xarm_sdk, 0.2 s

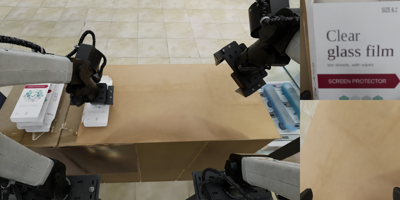R 268 -250 171, 42 0 -91, -77 -52 -36, 94. L 293 176 24, 31 1 -95, -1 -100 -2, 93. Camera -82 4 550, 58 -3 -82, -4 -100 2
right.set_servo_cartesian([268.4, -250.1, 171.5, -158.5, -12.7, -61.0])
right.set_gripper_position(846)
left.set_servo_cartesian([293.2, 176.3, 23.8, -179.1, -18.2, -0.6])
left.set_gripper_position(841)

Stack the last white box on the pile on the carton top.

right.set_gripper_position(850)
left.set_servo_cartesian([294.2, 176.7, 22.7, -179.1, -18.2, -0.6])
left.set_gripper_position(801)
